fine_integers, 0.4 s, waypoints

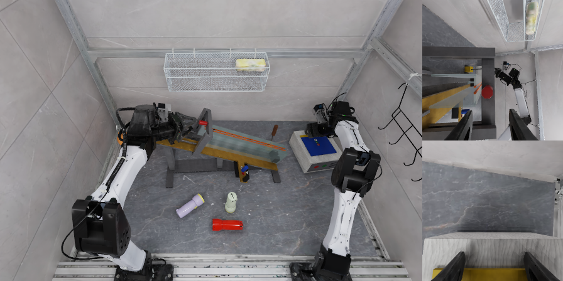R 591 -432 104, 57 9 -81, 15 -99 0, 68. L 433 140 323, 55 -78 -31, 2 -36 93, 44. Camera -114 72 896, 63 0 -77, -1 -100 0
59119,-43151,10361,-29386,-2210,-9404,6840,43290,13970,32347,18761,4047,5543,4395

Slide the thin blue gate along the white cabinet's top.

54813,-42240,8875,-29225,-3997,-7001,6962,43292,13967,32346,18762,4043,5551,4432
